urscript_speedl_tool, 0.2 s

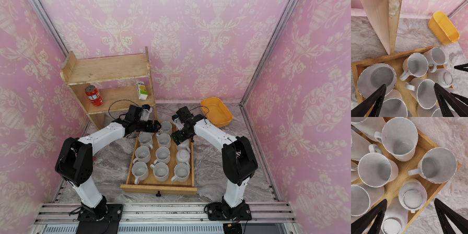R 32 767 481, -23 93 28, 81 2 58, 94. L -135 745 543, 48 72 50, 87 -34 -35, 94. Camera 890, 0 77 63, 100 1 0

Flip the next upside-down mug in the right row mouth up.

speedl(in_tool([-0.002, -0.005, 0.000, -0.01, -0.01, -0.04]), a=5) # right
rq_move(0) # right
speedl(in_tool([0.000, 0.000, 0.000, 0.00, 0.02, 0.01]), a=5) # left
rq_move(0) # left
